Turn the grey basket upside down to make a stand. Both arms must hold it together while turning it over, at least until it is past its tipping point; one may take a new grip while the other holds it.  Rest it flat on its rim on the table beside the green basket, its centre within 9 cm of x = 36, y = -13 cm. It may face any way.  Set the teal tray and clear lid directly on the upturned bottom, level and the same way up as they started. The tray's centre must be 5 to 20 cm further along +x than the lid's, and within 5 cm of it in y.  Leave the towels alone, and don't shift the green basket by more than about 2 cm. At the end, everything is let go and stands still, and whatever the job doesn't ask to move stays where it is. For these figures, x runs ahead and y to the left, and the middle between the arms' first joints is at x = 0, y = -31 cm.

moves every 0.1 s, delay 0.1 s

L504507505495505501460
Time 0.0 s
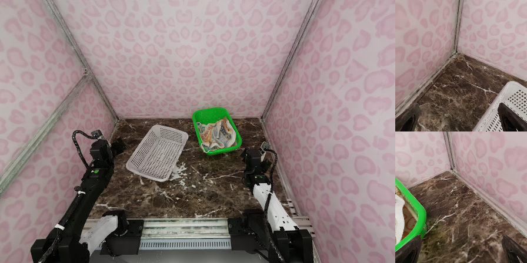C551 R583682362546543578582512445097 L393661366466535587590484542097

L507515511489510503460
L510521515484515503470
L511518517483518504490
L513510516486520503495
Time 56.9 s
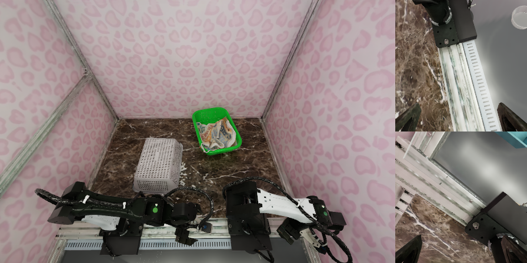C551 R601699277507600498420504440096 L507690276556582488473504404096

R512506466485512495500 L539493467498514498500
R513505464483511494500 L537494465498514499500
R514503462482511493500 L536494464498514499500
R515502462482510493500 L534494464498513500500
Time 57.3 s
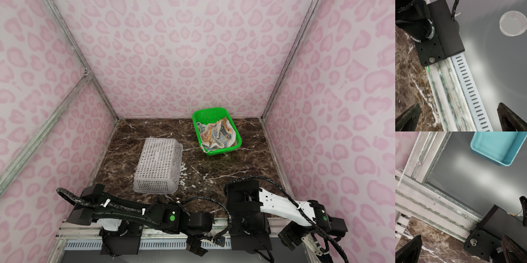C551 R603702269510598485414501449096 L519692267552583482462504408096

R515500460481510493500 L531496463498513501500
R514499460480510493500 L528498462498513503500
R513497460480510493500 L525500462498513504500
R512496461480511493500 L522501460498513504500
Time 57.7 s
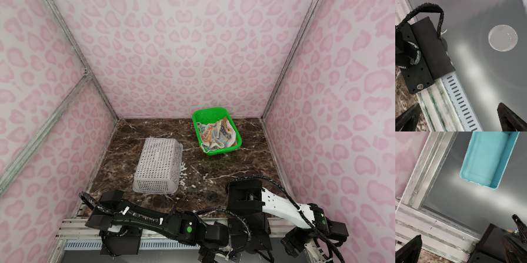C551 R606703260513594470410498456096 L530694257549584477452503412096

R511494460480511493500 L520502459498513505500
R510494461480512493500 L518503460498513505500
R508493461480512493500 L517505459498513505500
R507493461480512493500 L514507460499513505500
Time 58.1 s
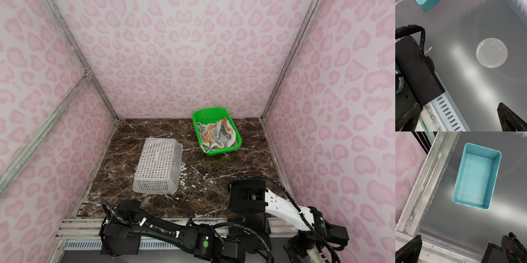C551 R608704252514588455407496465096 L539697246544585472444502417096

R506492463480512493500 L511507462499512506500
R506491470484510494500 L505503471499510505500
R505494474485509494500 L502503476498509505500
R504496476486508494500 L500504481498508504500
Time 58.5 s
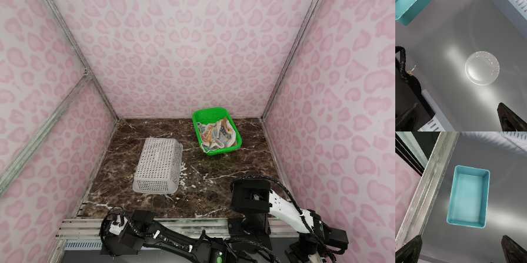C551 R609704245513582444404496472096 L544701236539587469437500422096

R501500477487508495500 L501504481498507504500
R502498479488508495500 L499505481498507504500
R503496480489507495500 L498503482498506503500
R504494482490506495500 L498501484498506503500
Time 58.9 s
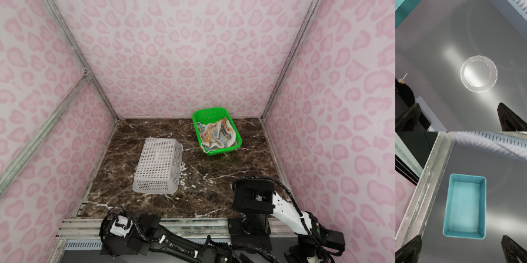C551 R609707242512577438403496477096 L546705233536588468435499424096

R502494483491506496500 L499499486498505502500
R502495484491506497500 L500498487498505502500
R501496485491506497500 L498499487498505502500
R500496486492505497500 L498499487498505503500
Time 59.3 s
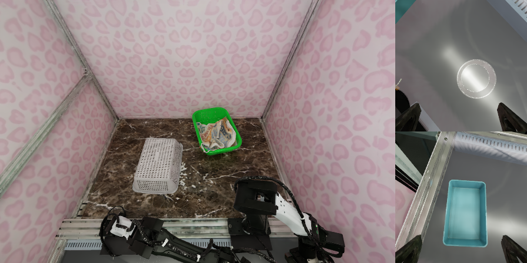C551 R609708239512575435402497479096 L547706230535588468433499425096

R500494488492505497500 L497498489498505503500
R501492489493504497500 L496497491498505502500
R501492490494504498500 L494496493498504502500
R500493491494503498500 L494495493497504502500
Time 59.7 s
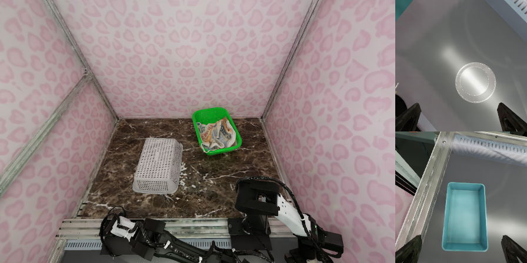C551 R609708239512574433402498481096 L548707229534588468433499426096

R500493491495503499500 L494495493497504502500
R500494492496503499500 L494495493497504502500
R500496494497502499500 L495495494498503502500
R501497497 L497495496
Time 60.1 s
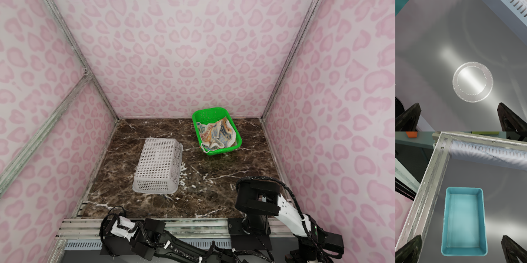C551 R609707237510571430401498483096 L547707228532588466431497428096

R501498499 L499495497
L500498499
hold
hold
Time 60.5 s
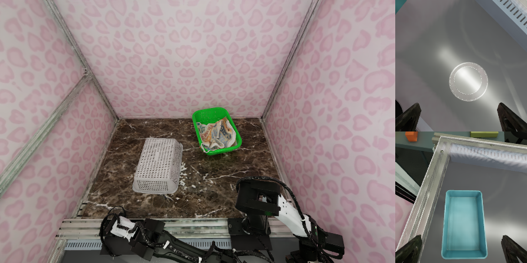C551 R609706236511570429401498484096 L546706228531588464430496429096

hold
hold
hold
R500509489 L500511489
R499517479500501500500 L499520479
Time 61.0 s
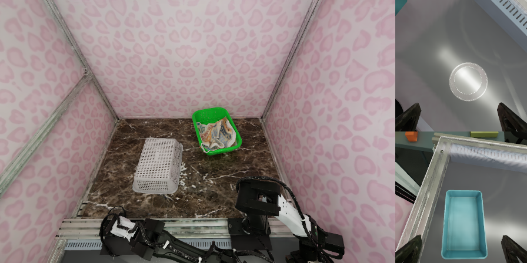C551 R609706235511570429401499484096 L546706227531588464430496429096

R500519479 L499523477
R506523485502497500500 L503527482
R512520490501495498500 L507526493501497499500
R512521492501495497500 L510526501501496498500
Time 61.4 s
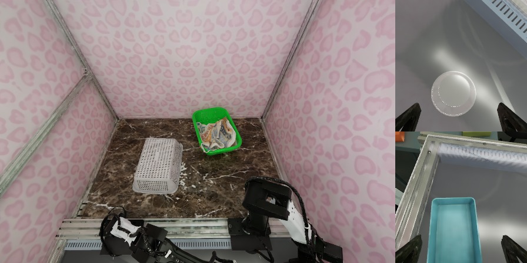C551 R606713229505569428401496489096 L545712219529588463427495431096

R511517495501495497500 L509522503501496498500
R511513495501496497500 L508519504501496498500
R511510496501496497500 L506518504501496499500
R509511497502496498500 L504519504501496500500
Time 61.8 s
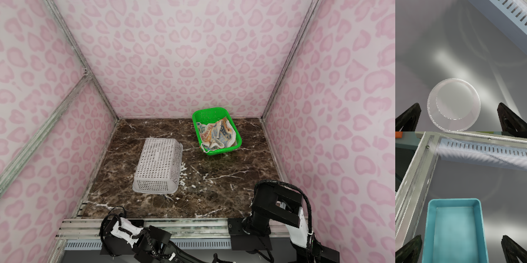C551 R608717227506569428401497488096 L547716218531587462428496431096

R507512498502497498500 L503521505501496501500
R507512498502497498500 L502521505502496501500
R507512499502497498500 L502520505502497501500
R506511499502496498500 L502519504502497500500
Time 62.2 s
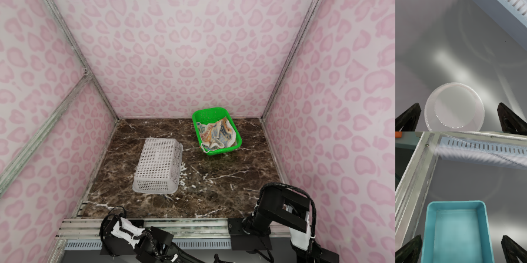C551 R608720226507569428401497488096 L548720218531588463428496431096

R506508500502496498500 L502515504501497500500
R505506501502497499500 L502511504501497500500
R506505502502497499500 L501510505501497500500
R505505502502497499500 L500510505501497500500
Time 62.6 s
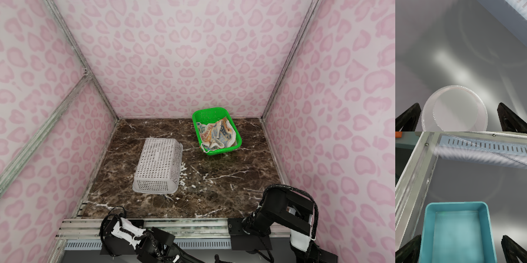C551 R608721225507569428401498488096 L548721218531587463428496431096

R505505502502497499500 L500510505501497500500
R505504503502497500500 L499510505502497501500
R503505503503497500500 L500507505502497501500
R502503502502498500500 L501503503
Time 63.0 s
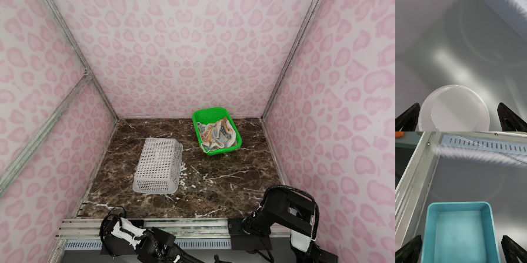C551 R609722225509569429401498486096 L548723219531588464429496429096

R502502502 L501503502
L500502502
L500502501
hold
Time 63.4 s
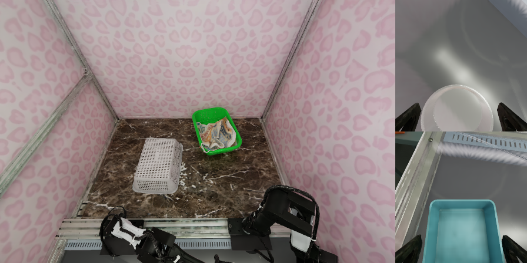C551 R610722226510570430401499485096 L548723219532588465430497428096

hold
R500500500500500500495 L499501500500500500495
R500500500500500500495 L499501500500500500495
R500500500500500500490 L499501500500500500490
R500500500500500500490 L499501501500500500490
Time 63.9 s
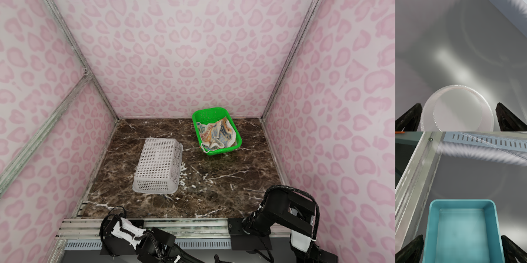C551 R610722226510570430401499485089 L549723219532588465430497428089

R500500500500500500490 L499501501500500500490
R500500500500500500490 L499501501500500500490
R500500500500500500490 L499501502501500500490
R500500500500500500490 L498501502501500501490
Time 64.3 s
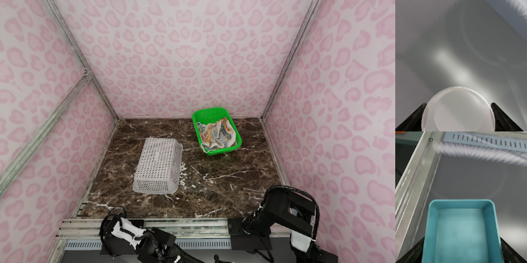C551 R610722226510570430401499485075 L549723218532587463430496429076

R499500500500500500490 L498501503501500501490
R500500500500500500495 L498501503501500501495
R499500500500500500495 L498501502501500501495
R499500500500500500495 L498501502501500501495
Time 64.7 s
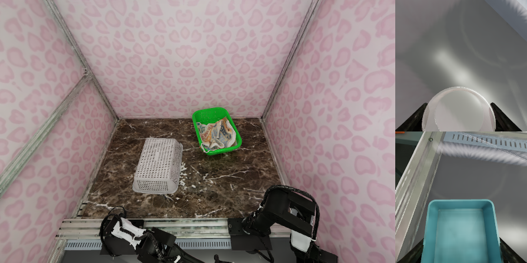C551 R610722226510570430401499485075 L549723218532587463430496429075

R500500500500500500505 L498501502501500501505
L498501502
L498501502
L498501502
L498501502
L498501501
L497501501
L498501502
L498501502
L498501502
L497501501
L498501501
R500480500 L498481501
R500460500 L498461502
R502449512504494502500 L491445515501498500500
R504447522508488505500 L487430525498496498500
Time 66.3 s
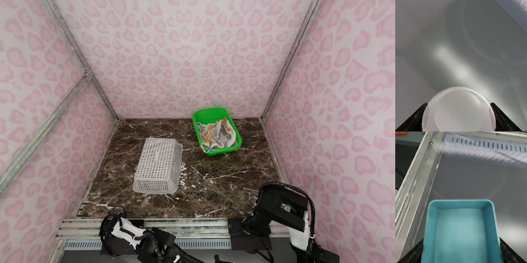C551 R610713225512569429401501485075 L545723221526591469431496428075

R499471524510488508500 L495432517495497493500
R494492529512487512500 L501432518493495489500
R492504530513487513500 L502443518492495488500
R495500532512485511500 L495454522493494490500
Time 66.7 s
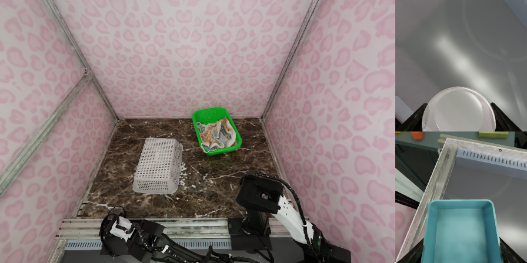C551 R609707232514577437404496474075 L537711231525593473434495425075

R500492522508489505500 L504458512492495489500
R502490522508489504500 L508454512492494487500
R501491524508488504500 L506452513491494486500
R500492528510486505500 L498452519492493487500
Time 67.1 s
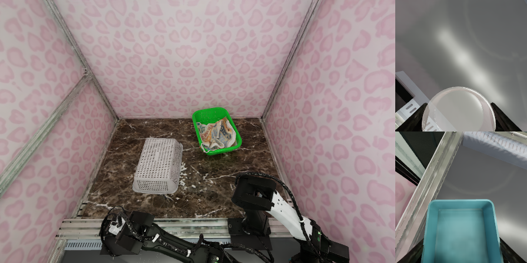C551 R609707239516583446407494463075 L530708239524594475438495422075

R500491522507489503500 L505454513492494486500
R499491522508488504500 L507454512492493485500
R498491525508487504500 L503457512492493486500
R497490529510485504500 L495458517492492487500
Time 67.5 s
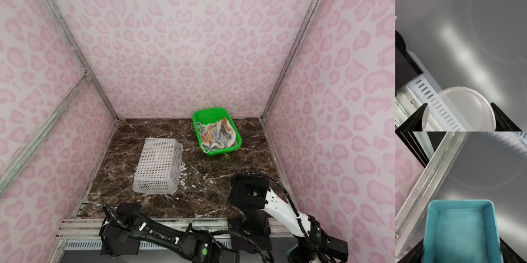C551 R608706246518588455412493452075 L523703247526594477442496418075

R498490523507489503500 L503459512492493487500
R496491524508489504500 L503458512492493486500
R494491526509488505500 L500459512493493486500
R493490530510486505500 L490462517493492488500
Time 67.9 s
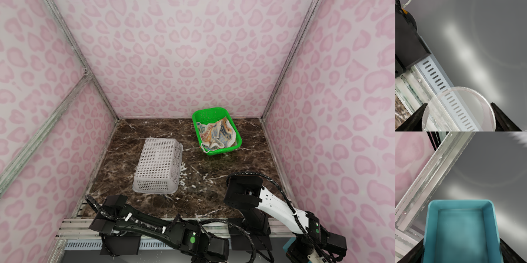C551 R606705252519591464418494443075 L515699255529593478447496415075

R494489524508489503500 L499463512493493488500
R492490525509488504500 L498462511493493488500
R490490527510487504500 L494464512494492489500
R489488531511485505500 L484466516494491490500
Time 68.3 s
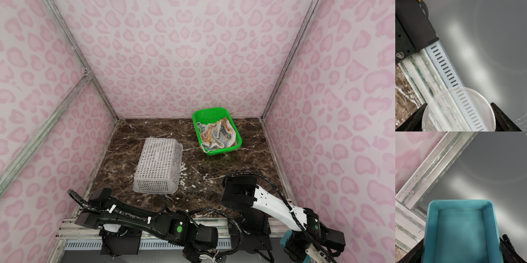C551 R604704259519595474425497434075 L508694261532593480453497412075

R491489525508488504500 L493466511494493490500
R490489526509488504500 L493466511494493490500
R487489528510488504500 L490468511495493490500
R486487532511486504500 L481469515495491491500
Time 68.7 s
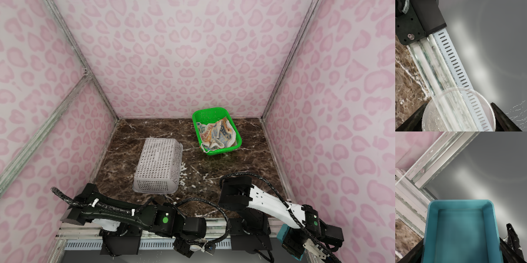C551 R602702266518597484433500426075 L500690268535592482459498409075

R489488526508488503500 L488469510495493491500
R489489527508487503500 L489468510495492490500
R489489528508486503500 L487471512495491491500
R489487532509484503500 L480472516495489492500
